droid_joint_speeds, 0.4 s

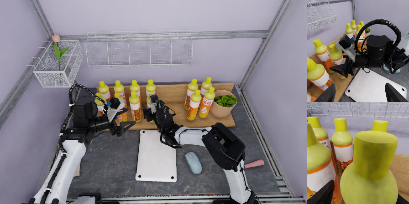R joints 45 121 73 41 21 2, 467 69 175, 91 39 -12, 40 -92 1, 73. L joints -2 65 55 -21 55 27, 302 152 293, 46 -84 -29, -88 -48 1, 76. Camera -118 55 898, 64 -1 -77, -1 -100 0

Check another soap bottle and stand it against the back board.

[0.00, 0.00, 0.00, 0.01, 0.01, 0.00, 0.86, 0.00, 0.00, 0.00, 0.00, 0.00, 0.00, 0.19]
